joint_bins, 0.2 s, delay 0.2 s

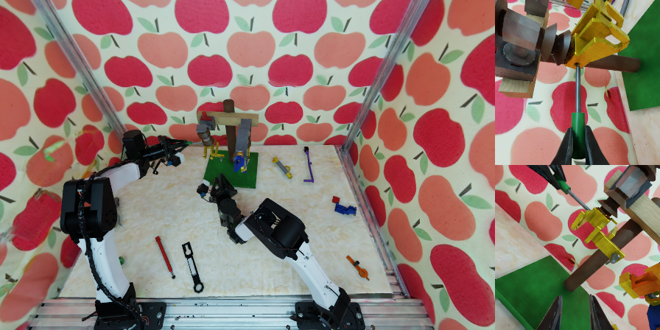R joints 50 135 67 76 35 -47, 440 59 123, 96 24 11, 11 -72 68, 28. L joints 4 123 87 21 59 93, 557 206 207, 56 -82 -13, -20 1 -98, 13. Camera -59 -56 798, 65 0 -76, 0 -100 0

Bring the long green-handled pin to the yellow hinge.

128 128 128 128 128 128 77 127 128 128 128 128 128 0
